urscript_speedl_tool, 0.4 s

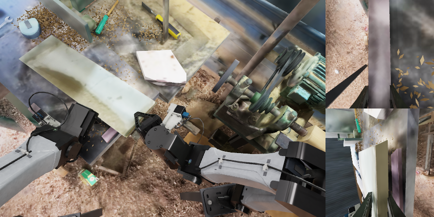R -12 645 211, -53 48 70, 32 88 -35, 22. L -228 712 153, -32 91 27, 65 1 76, 31. Camera 729, 8 93 35, 100 -9 0

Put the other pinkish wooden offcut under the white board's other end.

speedl(in_tool([0.000, 0.001, 0.000, 0.00, 0.00, 0.00]), a=5) # right
rq_move(212) # right
speedl(in_tool([0.048, -0.031, -0.059, -0.18, 0.04, 0.36]), a=5) # left
rq_move(184) # left
